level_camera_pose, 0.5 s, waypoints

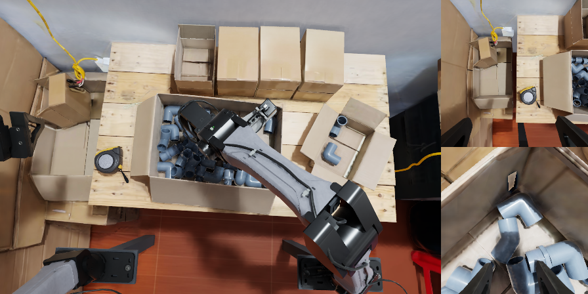R 71 699 182, 40 85 35, 66 0 -75, 50. L -349 451 136, 1 86 50, 100 0 -3, 92. Camera 753, 0 98 21, 100 0 0
R518675295540585535566500425050 L413613284501586550600500497092

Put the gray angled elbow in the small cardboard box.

R523682302538585538568502427050
